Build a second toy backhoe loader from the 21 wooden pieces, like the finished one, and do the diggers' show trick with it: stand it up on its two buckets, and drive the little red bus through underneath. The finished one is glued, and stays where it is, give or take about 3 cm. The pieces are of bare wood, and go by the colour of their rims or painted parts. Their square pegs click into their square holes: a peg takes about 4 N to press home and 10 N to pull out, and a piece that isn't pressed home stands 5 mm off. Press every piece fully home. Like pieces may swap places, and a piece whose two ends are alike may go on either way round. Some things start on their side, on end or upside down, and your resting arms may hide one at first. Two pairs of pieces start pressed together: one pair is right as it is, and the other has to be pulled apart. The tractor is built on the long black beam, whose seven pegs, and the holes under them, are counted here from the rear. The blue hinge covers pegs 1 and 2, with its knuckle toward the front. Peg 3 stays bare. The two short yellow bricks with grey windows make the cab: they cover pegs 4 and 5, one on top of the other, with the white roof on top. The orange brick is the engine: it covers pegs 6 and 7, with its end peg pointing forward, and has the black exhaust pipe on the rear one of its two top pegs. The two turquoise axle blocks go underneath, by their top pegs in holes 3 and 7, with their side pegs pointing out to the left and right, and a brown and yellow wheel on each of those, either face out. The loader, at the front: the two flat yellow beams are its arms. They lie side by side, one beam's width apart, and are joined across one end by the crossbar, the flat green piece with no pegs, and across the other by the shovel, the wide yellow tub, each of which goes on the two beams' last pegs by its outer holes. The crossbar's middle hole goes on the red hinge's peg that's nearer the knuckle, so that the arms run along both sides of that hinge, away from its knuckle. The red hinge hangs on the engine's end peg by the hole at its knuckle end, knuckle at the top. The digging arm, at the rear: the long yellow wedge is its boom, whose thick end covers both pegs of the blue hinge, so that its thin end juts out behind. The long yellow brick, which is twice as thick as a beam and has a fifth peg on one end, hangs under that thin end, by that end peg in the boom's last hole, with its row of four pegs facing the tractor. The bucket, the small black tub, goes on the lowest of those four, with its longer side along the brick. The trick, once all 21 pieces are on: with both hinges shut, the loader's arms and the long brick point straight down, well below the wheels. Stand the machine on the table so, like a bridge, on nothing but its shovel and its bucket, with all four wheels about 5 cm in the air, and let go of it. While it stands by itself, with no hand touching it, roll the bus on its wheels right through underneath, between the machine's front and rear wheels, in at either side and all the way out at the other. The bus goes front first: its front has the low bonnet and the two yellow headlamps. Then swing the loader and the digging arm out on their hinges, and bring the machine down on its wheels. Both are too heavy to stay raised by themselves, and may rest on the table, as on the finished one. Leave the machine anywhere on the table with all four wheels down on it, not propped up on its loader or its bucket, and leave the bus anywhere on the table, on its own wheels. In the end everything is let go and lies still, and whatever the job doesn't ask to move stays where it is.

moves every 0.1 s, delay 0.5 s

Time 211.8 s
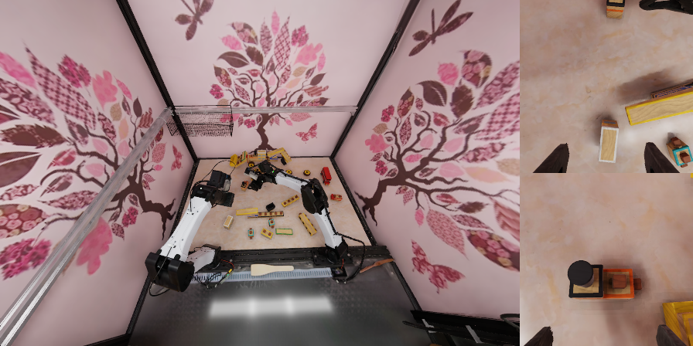C551 R480701393436574522531499595075 L456672344513590541597497476054

L501495503
L500496502
L500495502
L501495502
L501496502
